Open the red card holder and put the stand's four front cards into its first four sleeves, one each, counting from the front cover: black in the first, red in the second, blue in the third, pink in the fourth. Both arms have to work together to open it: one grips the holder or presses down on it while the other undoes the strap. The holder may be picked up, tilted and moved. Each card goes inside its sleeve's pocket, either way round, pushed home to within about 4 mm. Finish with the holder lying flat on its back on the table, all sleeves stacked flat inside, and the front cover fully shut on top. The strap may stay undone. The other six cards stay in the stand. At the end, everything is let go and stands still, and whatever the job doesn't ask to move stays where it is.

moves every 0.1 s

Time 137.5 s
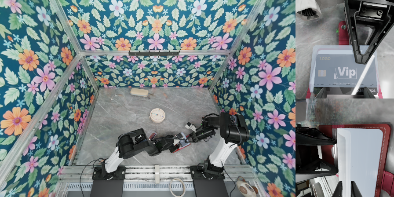C551 R567716328421557480554582521013 L559718330579549537544497410051

R502504499 L505502503
R502504500 L505503502
R502504499 L504503502
R502504499 L503503501
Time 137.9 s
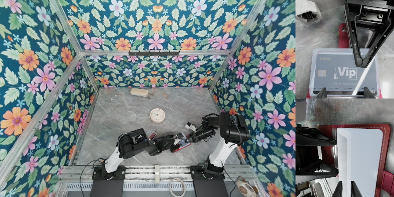C551 R567716328421557480554582521013 L559717330579549538544497410051

R502504500 L502504501
R502504500 L502504501
R502504499 L502504501
R502504499 L501504500
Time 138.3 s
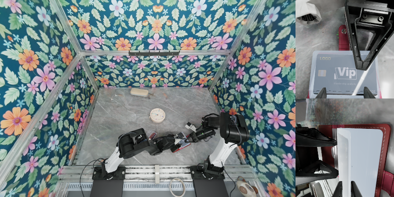C551 R567716328421557480554582521013 L560717331579549538545497411051

R502504500 L500505499
R502504499 L499505499
R502504500 L499505500
R502504500 L498505500
R502504500 L498505500
R502504499 L499505499
R502504499 L499505499
R502504500 L498500499500500500500
R502504499 L497495499501500498500
R502504500 L495496498502500497500
R502504500 L493497497502500496500
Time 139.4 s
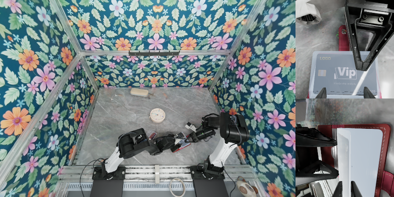C551 R567716328421557480554582521013 L560717331579549538545497411051

R502504499 L490497496503500495500
R502504499 L490497496503500494500
R502504499 L495494498504500493500
R502504499 L497495500503500494500
